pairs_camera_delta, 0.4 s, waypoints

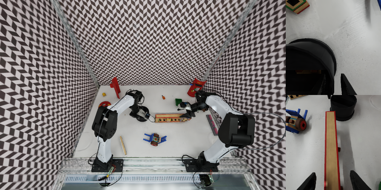R 283 138 744, -70 45 55, -2 -79 61, 57. L -31 181 799, 21 71 67, -49 67 -56, 26. Camera 797, -1 -63 -78

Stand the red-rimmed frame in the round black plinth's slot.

R: position x=-10 y=+14 z=+12 rotation rx=-1.3 ry=+0.7 rz=-0.6 grip=-1 | L: rotation rx=+0.1 ry=+0.0 rz=+0.0 grip=+1
